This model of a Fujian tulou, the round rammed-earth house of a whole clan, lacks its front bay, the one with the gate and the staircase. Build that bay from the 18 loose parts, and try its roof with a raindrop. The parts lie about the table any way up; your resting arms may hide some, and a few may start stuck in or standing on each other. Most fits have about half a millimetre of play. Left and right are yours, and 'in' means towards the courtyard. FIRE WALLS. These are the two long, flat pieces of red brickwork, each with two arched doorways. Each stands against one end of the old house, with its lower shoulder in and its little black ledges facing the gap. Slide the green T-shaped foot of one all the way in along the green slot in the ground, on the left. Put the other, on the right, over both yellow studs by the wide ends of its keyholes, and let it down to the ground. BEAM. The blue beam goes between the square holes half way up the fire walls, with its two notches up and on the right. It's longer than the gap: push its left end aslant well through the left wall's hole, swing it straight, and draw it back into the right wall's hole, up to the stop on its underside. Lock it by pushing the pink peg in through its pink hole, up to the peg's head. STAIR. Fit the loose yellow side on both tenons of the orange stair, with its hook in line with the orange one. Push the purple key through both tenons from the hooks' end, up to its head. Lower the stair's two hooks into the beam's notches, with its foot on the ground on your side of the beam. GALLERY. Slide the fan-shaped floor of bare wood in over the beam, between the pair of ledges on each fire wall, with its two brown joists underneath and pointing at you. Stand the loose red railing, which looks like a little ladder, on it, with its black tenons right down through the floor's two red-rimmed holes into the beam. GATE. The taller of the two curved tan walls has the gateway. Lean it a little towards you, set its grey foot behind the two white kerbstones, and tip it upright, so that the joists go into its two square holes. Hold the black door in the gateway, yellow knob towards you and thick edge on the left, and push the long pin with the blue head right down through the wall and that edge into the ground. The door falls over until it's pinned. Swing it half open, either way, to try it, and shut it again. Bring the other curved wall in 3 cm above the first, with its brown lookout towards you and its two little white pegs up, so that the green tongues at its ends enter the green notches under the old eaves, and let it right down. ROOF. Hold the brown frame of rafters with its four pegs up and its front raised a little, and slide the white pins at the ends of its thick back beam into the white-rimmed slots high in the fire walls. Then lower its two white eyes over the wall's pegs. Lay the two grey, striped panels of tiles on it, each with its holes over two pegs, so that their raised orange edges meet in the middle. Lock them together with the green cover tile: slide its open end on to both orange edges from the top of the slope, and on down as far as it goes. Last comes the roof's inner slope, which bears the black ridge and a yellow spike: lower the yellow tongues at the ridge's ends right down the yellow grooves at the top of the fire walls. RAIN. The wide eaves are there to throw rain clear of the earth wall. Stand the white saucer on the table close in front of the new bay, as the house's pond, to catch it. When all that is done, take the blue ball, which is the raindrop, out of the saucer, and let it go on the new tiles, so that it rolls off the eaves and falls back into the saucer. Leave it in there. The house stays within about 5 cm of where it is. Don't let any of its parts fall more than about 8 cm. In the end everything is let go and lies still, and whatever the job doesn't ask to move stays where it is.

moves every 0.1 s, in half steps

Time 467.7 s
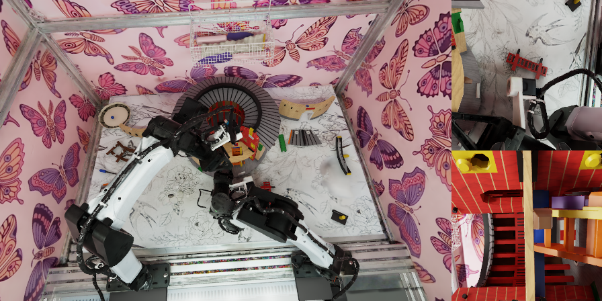C563 R498695338518500598497600501013 L500658320569573495529466411033

R501502475
R501502479
R500504477498500495500
R498504476498500493500
R498504476498500493500
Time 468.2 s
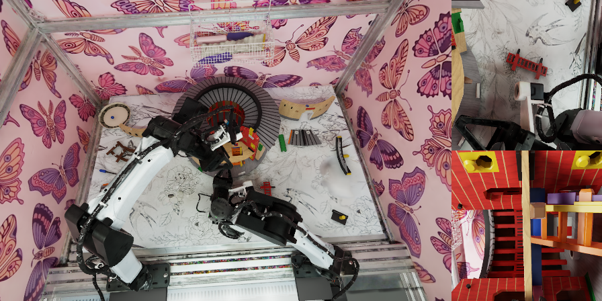C563 R498695334518500598498600500013 L500658320569573495529466411033

R498500478
R498500482
R500498487
R501498492
R502498494
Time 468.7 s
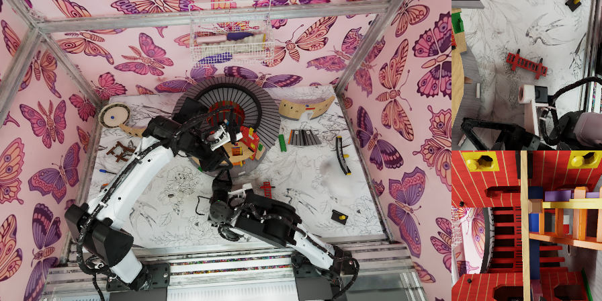C563 R497696332518500598498600500013 L500658320569573495529466411033

R500496494
R500498496
R500496496
R499496497
R501496498
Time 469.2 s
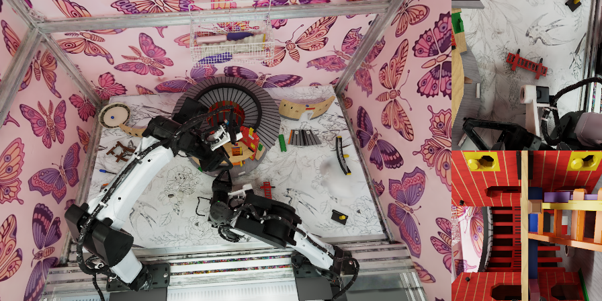C563 R497696331518501598500600499013 L500658320569573495529466411033

R500494500
R500494500
R500494500
R500496500
hold
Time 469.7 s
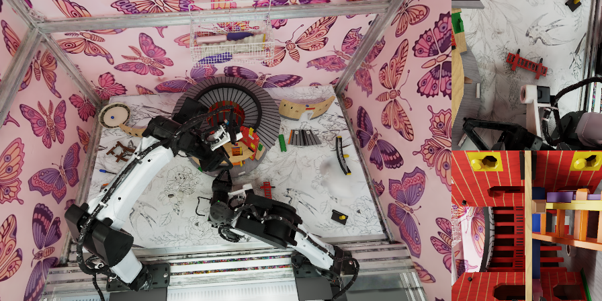C563 R497695331518500598500600500013 L500658320569573495529466411033

hold
hold
R491488484495498485500 L476500512500492500500
R484476468491498473500 L454500526500486500500
R477468464488494463500 L431502536500480500500
R475472469488492459500 L419506538497476501500
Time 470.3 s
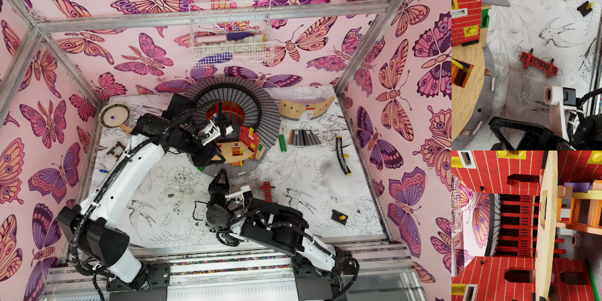C563 R494690327515502599508600497013 L492657326569572502537467413033

R482486480489494455500 L426512532497480501500
R485504490488494453507 L429512529496480500500
R485512494487492455507 L429514529496480500500
R484508498488490457505 L426512532497480501500
R485504501492492469500 L450510520497486501500
